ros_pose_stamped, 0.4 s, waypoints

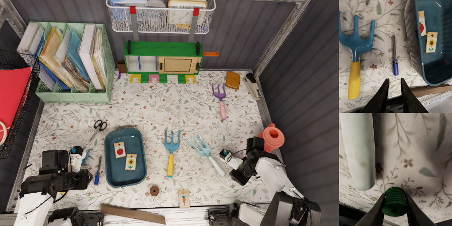R 164 -354 16, -2 1 -100, 69 -73 -2, 37. L 161 273 78, 25 -25 -94, -7 -97 24, 26. Camera 12 -1 908, 46 -7 -89, -4 -100 5
right_pose: {position: {x: 0.1644, y: -0.3540, z: 0.0164}, orientation: {x: -0.929, y: -0.369, z: 0.007, w: 0.008}}
right_gripper: {position: 0.0373}
left_pose: {position: {x: 0.1610, y: 0.2732, z: 0.0784}, orientation: {x: 0.984, y: -0.021, z: 0.127, w: 0.125}}
left_gripper: {position: 0.0257}

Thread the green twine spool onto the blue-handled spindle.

right_pose: {position: {x: 0.1645, y: -0.3540, z: 0.0164}, orientation: {x: -0.929, y: -0.369, z: 0.007, w: 0.008}}
right_gripper: {position: 0.0000}
left_pose: {position: {x: 0.1532, y: 0.2729, z: 0.0750}, orientation: {x: 0.985, y: -0.020, z: 0.118, w: 0.126}}
left_gripper: {position: 0.0259}
